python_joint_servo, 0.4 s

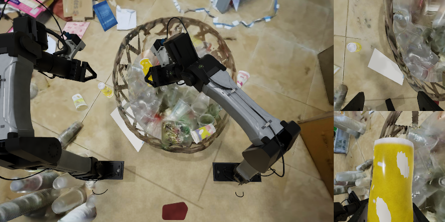R joints 39 111 106 -46 -25 25, 350 63 422, 18 69 -70, 45 -69 -56, 51. L joints 10 103 107 -85 21 22, 362 310 425, 22 -33 -92, -27 -93 27, 70. Camera 82 2 964, 25 1 -97, 1 -100 -1
right.servo_j([0.681, 1.937, 1.848, -0.802, -0.437, 0.432])
right.gripper.move(0.051)
left.servo_j([0.171, 1.790, 1.875, -1.480, 0.372, 0.377])
left.gripper.move(0.070)

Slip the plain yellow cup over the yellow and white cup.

right.servo_j([0.585, 1.977, 1.615, -0.261, -0.830, 0.027])
right.gripper.move(0.049)
left.servo_j([0.013, 1.762, 2.076, -1.501, 0.577, 0.404])
left.gripper.move(0.069)
